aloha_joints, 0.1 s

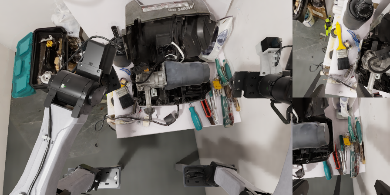R joints -14 77 100 -84 -7 -11, 280 -275 308, 48 1 -88, -1 -100 -2, 92. L joints -22 81 93 -76 -11 -39, 307 148 267, 46 3 -89, 31 -94 13, 44. Camera 79 28 817, 30 -1 -96, -2 -100 1
[-0.376, 1.420, 1.625, -1.320, -0.190, -0.683, 0.48, -0.241, 1.341, 1.739, -1.464, -0.117, -0.198, 1.00]

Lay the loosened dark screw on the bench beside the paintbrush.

[-0.491, 1.522, 1.676, -1.292, -0.303, -0.981, 0.34, -0.241, 1.341, 1.739, -1.464, -0.117, -0.198, 1.00]
